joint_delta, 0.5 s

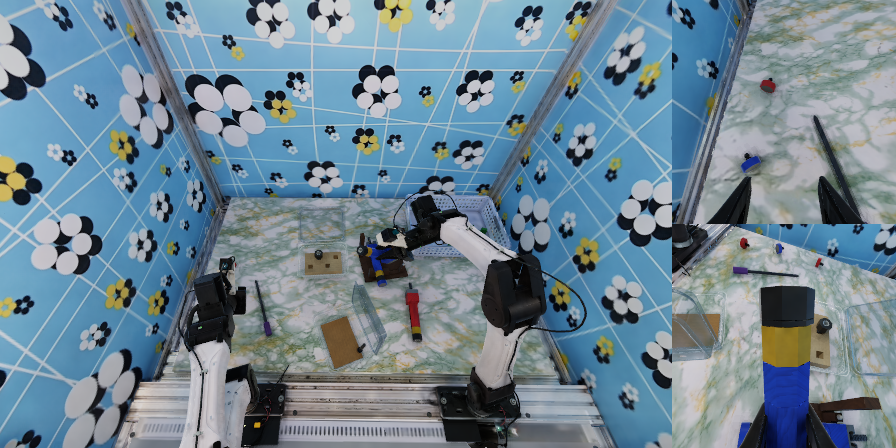R joints 16 111 90 -53 -55 -84, 359 -57 174, -7 83 -55, 96 21 20, 26. L joints 16 41 29 -30 1 14, 244 374 145, 72 20 -67, 11 -98 -17, 45. Camera -124 65 896, 64 1 -77, 1 -100 0

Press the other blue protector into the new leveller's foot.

R500500500500500500475 L561585410638421334501
